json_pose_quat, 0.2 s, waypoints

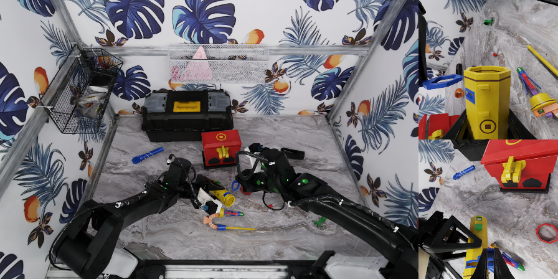R 269 -43 208, 48 58 -65, 35 -81 -46, 9. L 244 25 139, 12 -88 -46, -60 30 -74, 41. Camera -122 54 900, 63 1 -78, 1 -100 0
{"right": {"position": [0.269, -0.043, 0.208], "rotation": [0.289, -0.904, -0.100, -0.298], "gripper": 0.009}, "left": {"position": [0.244, 0.025, 0.139], "rotation": [0.116, 0.305, -0.797, 0.508], "gripper": 0.041}}

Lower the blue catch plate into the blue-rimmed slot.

{"right": {"position": [0.272, -0.033, 0.222], "rotation": [0.334, -0.884, -0.069, -0.320], "gripper": 0.000}, "left": {"position": [0.249, 0.023, 0.144], "rotation": [0.109, 0.303, -0.793, 0.517], "gripper": 0.000}}
